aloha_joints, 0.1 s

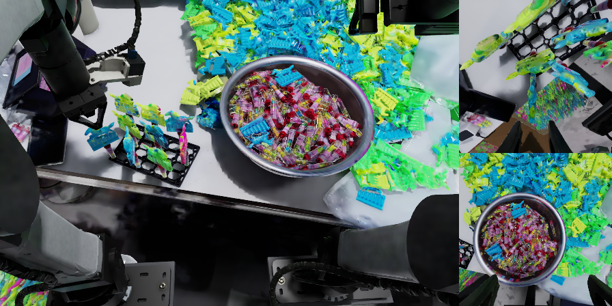R joints -13 77 99 -83 -7 -11, 280 -237 318, 49 0 -87, -1 -100 0, 93. L joints 7 89 75 -77 0 65, 264 221 148, 0 0 -100, -84 -54 0, 30. Camera -74 11 585, 51 -5 -86, -5 -100 3
[0.118, 1.550, 1.317, -1.342, 0.005, 1.126, 0.32, -0.235, 1.349, 1.731, -1.449, -0.116, -0.198, 1.00]

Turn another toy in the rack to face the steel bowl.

[0.126, 1.535, 1.303, -1.332, -0.002, 1.120, 0.32, -0.235, 1.349, 1.731, -1.449, -0.116, -0.198, 1.00]
